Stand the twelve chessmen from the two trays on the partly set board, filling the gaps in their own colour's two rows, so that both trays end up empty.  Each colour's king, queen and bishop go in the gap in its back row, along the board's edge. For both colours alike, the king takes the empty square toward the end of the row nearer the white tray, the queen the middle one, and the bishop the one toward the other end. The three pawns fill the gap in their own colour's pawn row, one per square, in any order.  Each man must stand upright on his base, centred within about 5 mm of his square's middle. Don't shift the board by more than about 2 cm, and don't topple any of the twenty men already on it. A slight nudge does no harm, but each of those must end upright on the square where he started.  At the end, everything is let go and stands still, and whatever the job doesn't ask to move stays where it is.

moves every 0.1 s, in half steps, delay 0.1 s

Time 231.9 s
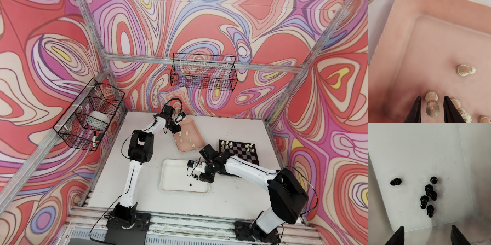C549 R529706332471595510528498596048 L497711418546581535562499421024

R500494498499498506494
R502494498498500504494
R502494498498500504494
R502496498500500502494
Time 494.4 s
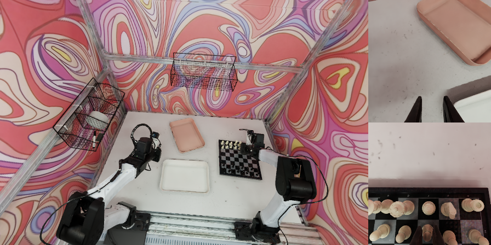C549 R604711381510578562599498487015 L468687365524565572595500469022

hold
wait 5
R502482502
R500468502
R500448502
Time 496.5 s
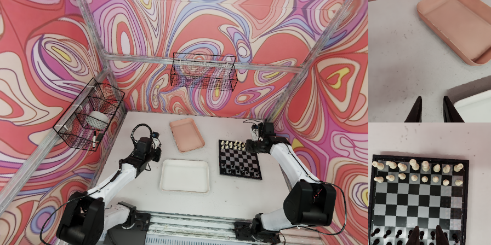C549 R597683362505589545600498493018 L468687365524565572595500469022

R475472442484494501500
R479476450486496501500
R480476454488496501500
R482474459490496501500
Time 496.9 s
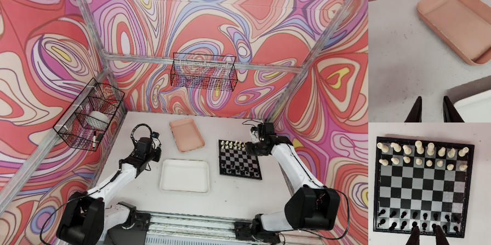C549 R595681355503593537600498495018 L468687365524565572595500469022

R483474465492496501500
R485476473
R485480473
R485484473496498500500
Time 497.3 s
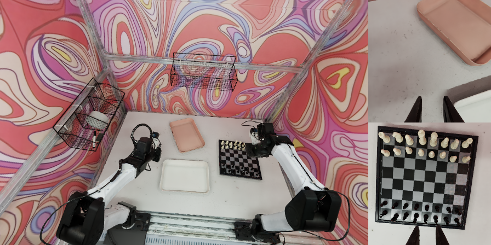C549 R594680352503594534600499496018 L468687365524565572595500469022

R485488473
R488490475
R490492477
R492494477
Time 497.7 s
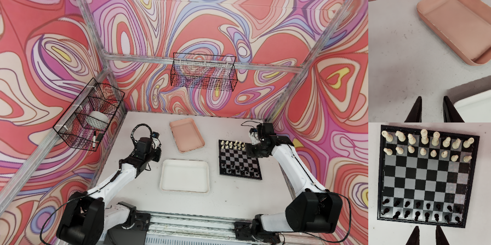C549 R593680352502594534600499497018 L468687365524565572595500469022

R492496477
R492496477
R494496480
R497500486
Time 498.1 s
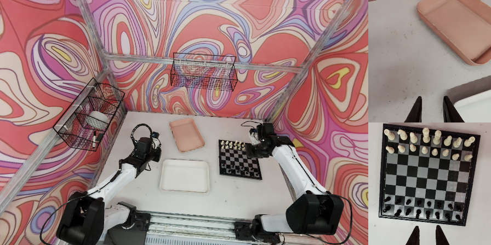C549 R592678350502594534600499498018 L468687365524565572595500469022

R499504492
R500504496
hold
hold
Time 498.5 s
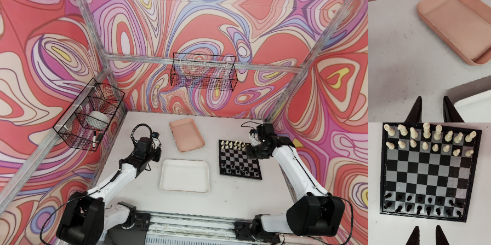C549 R592679349502595532600499497018 L468687365524565572595500469022

hold
hold
hold
hold
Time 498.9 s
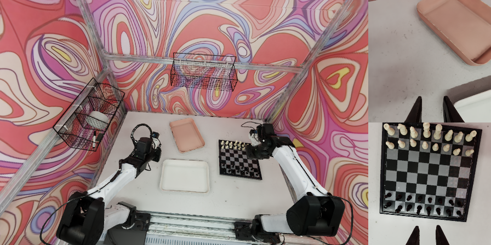C549 R592679348502595532600499497018 L468687365524565572595500469022

hold
hold
hold
hold
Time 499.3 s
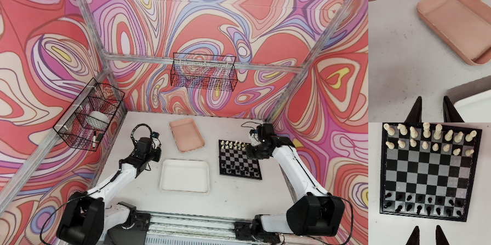C549 R592679349502595532600499497018 L468687365524565572595500469022

hold
hold
hold
hold
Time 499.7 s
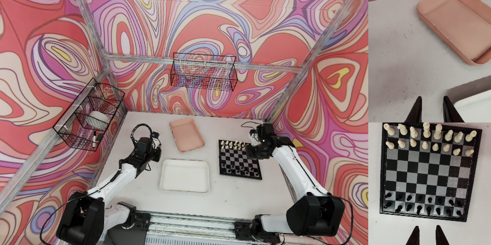C549 R592679349502595532600499497018 L468687365524565572595500469022

done
